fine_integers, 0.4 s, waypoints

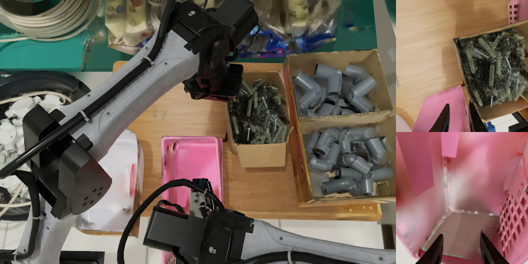R 66 10 73, -2 15 -99, 7 -99 -15, 42. L 362 -34 130, 9 -20 -98, -21 -96 18, 21. Camera 59 4 729, 35 1 -94, 2 -100 0
6599,996,7261,-29845,-1055,174,4207,36153,-3397,13045,29259,-2980,1580,2122

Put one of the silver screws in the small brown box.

6595,1008,7245,-29847,-1072,177,4204,36645,5344,12760,30135,-3170,739,2166
